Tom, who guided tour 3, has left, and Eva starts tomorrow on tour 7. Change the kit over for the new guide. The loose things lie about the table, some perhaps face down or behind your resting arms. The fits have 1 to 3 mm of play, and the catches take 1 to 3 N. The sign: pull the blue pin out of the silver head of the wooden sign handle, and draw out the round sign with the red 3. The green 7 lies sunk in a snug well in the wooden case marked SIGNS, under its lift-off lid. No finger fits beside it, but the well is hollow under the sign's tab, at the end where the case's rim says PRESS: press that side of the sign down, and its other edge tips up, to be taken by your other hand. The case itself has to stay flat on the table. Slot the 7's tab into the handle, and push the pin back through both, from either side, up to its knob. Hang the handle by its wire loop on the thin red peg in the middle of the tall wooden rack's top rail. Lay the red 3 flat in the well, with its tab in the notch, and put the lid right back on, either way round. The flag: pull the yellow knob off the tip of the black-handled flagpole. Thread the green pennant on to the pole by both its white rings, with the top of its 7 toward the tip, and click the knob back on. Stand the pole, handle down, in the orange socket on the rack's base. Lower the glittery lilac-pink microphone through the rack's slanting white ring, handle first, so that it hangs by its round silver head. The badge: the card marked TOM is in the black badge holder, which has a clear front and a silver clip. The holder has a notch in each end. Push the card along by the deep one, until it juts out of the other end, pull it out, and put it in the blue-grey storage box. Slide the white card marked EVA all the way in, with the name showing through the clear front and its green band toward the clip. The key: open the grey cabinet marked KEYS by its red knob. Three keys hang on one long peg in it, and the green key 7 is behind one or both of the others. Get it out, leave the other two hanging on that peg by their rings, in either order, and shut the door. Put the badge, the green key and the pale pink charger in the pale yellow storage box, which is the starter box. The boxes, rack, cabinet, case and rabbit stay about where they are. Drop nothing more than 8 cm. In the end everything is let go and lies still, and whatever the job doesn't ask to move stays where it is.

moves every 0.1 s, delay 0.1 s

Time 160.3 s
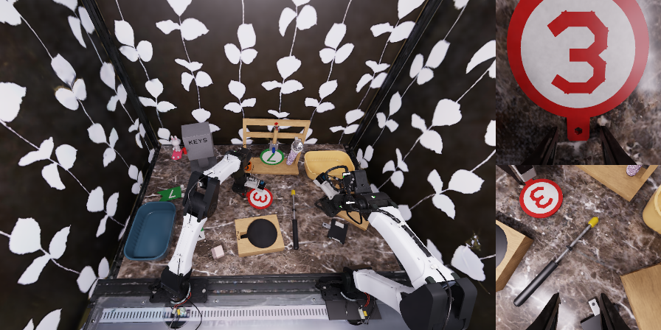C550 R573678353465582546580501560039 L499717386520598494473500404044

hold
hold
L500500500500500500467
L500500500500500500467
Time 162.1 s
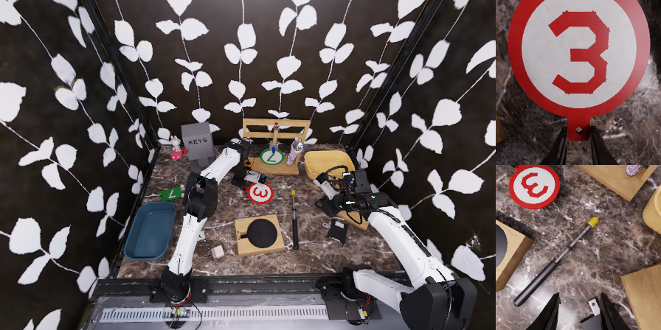C550 R573678353465582546580501560039 L498703385518598492474497404024

L496429443497484507490
L501426444502479505490
L500438439503473505490
L497452436503469506490
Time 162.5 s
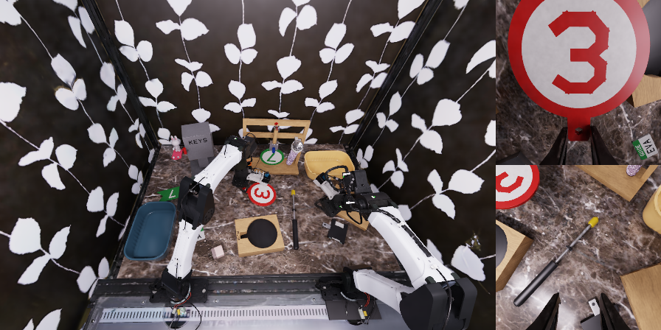C550 R573678353465582546580501560039 L500684369513599494488496401024

L491475428502470509490
L489490426502472510490
L492509433504477508490
L499521444508481503490
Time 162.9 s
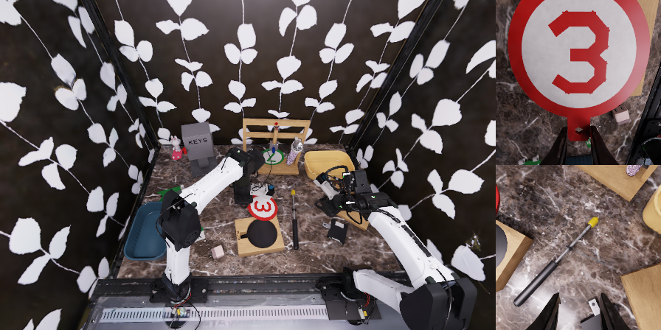C550 R573678353465582546580501560039 L498682343501600493510493401024

L507528465511488498490
L514529481512494494490
L513523496510498493490
L508520500507501495490
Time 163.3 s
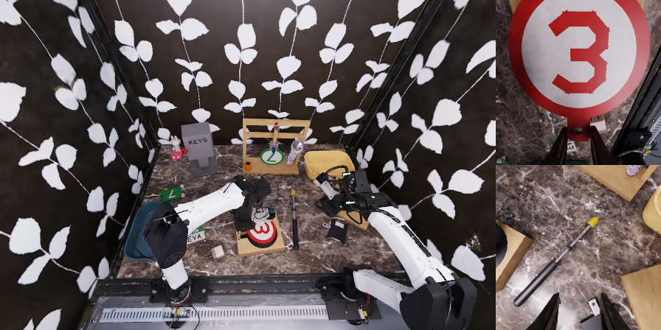C550 R573678353465582546580501560039 L498695330497600497515497401024

L502508501504501497490
L498499498502501499490
L499494498
L498494498
